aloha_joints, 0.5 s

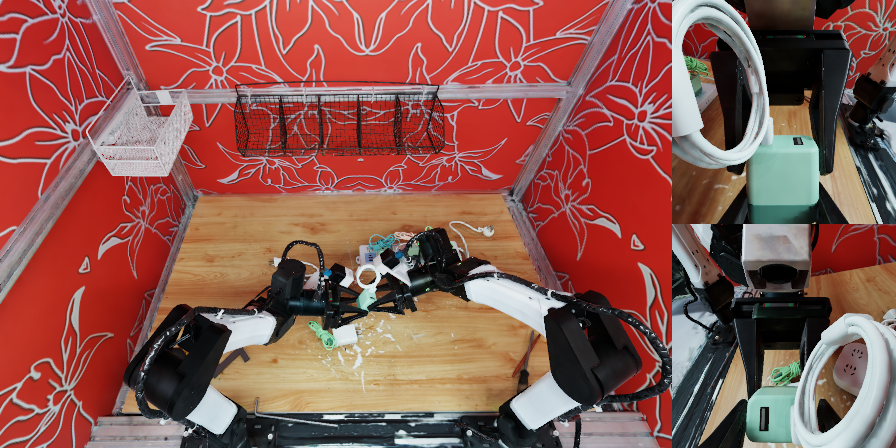R joints 28 92 55 -15 -64 -35, 247 -11 174, -15 93 -35, 97 8 -22, 52. L joints -26 89 31 34 56 7, 238 13 153, 5 -98 -21, -97 -9 21, 41. Camera -134 63 880, 65 1 -76, -1 -100 -1
[-0.450, 1.549, 0.549, 0.593, 0.985, 0.119, 0.44, 0.485, 1.602, 0.959, -0.258, -1.119, -0.606, 0.55]

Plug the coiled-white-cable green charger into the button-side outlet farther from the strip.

[-0.450, 1.547, 0.550, 0.593, 0.982, 0.116, 0.00, 0.484, 1.604, 0.968, -0.270, -1.122, -0.609, 0.00]
